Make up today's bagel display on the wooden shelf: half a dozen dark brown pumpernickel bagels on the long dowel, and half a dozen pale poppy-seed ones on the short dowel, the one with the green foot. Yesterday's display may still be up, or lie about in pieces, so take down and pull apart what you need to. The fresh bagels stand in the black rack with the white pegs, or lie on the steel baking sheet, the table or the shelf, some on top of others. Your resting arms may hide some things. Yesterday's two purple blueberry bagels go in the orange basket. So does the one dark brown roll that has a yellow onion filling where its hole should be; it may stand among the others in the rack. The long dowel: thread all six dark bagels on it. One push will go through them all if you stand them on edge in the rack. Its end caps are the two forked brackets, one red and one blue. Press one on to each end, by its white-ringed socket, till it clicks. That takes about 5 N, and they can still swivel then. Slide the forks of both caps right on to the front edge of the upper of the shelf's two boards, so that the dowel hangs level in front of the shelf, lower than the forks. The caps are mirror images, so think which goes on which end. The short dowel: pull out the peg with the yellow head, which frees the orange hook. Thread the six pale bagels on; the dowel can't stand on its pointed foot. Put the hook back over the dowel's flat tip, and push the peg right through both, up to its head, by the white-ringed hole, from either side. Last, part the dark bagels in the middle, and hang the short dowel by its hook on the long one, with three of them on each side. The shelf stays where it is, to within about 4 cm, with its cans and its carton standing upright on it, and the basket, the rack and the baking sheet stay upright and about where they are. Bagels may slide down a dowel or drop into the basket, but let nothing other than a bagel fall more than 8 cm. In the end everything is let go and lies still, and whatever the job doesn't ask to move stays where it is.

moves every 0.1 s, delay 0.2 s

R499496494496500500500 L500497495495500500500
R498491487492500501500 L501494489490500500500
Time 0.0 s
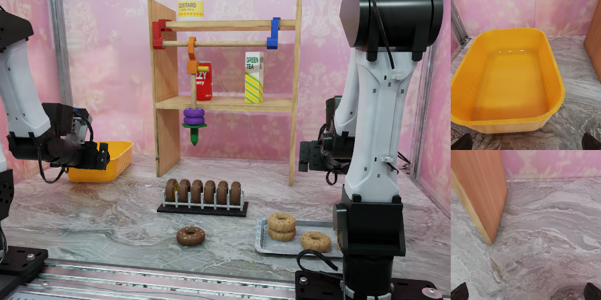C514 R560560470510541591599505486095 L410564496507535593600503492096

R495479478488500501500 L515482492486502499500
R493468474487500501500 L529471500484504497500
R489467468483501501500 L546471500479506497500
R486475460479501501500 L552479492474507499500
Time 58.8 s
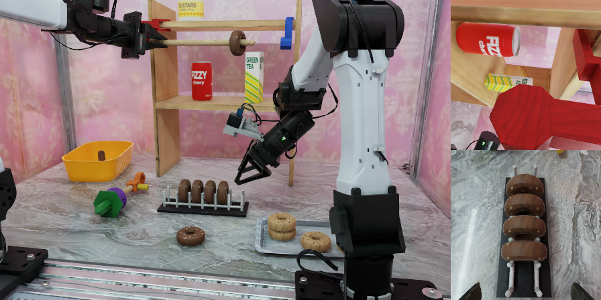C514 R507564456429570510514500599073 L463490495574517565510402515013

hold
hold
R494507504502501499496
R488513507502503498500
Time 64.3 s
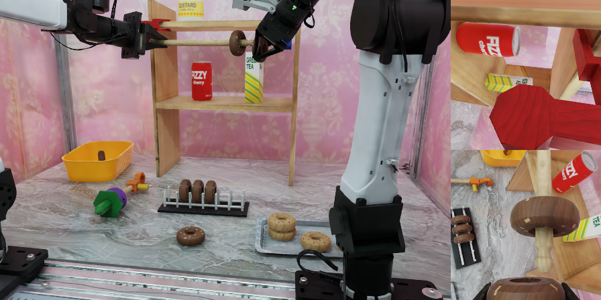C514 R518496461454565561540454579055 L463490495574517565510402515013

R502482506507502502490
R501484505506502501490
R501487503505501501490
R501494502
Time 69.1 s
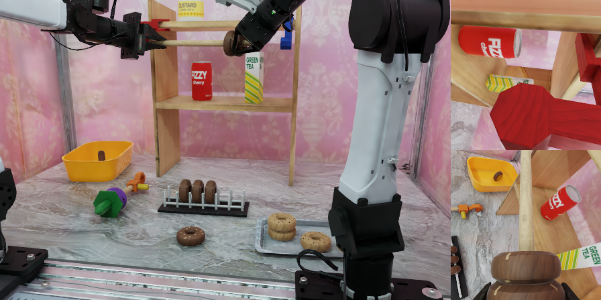C514 R507492469447552567544450574055 L463490495574517565510402515013

R498498503
R500499502
hold
hold
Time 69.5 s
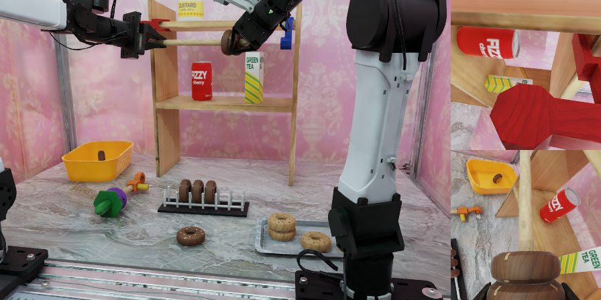C514 R506492469446552567545450574055 L462490495574517566509402515013

R501499501501500500520
R501499501501500500520
R501500500500500500514
hold
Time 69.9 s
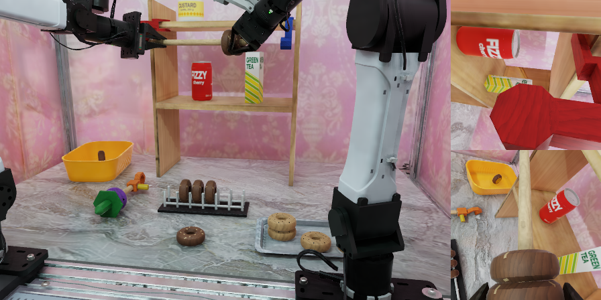C514 R505491470446551567545450574073 L462490496574517566509402515013

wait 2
R507497489498499499500
R513493478497498499500
R519484467500499499500
R522475460503500499500
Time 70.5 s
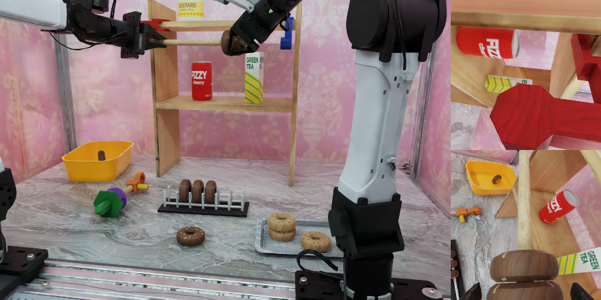C514 R506492469446552566545451575073 L462490496574517566509402515013

R511484446508498499500
R499501438510497498500
R490533437507494496500
R484549443506492496500
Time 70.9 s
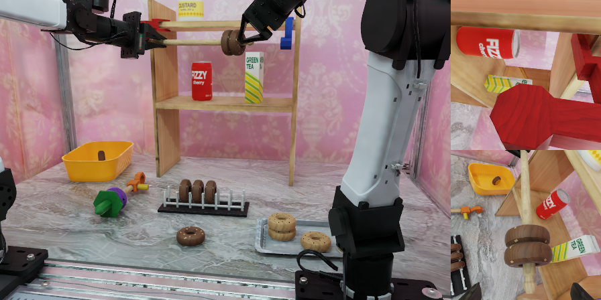C514 R511486454446548569545447572073 L462490496574517566509402515013

R485564470499490494500
R484573491492488492500
R485573514487487491500
R485579523482486492500
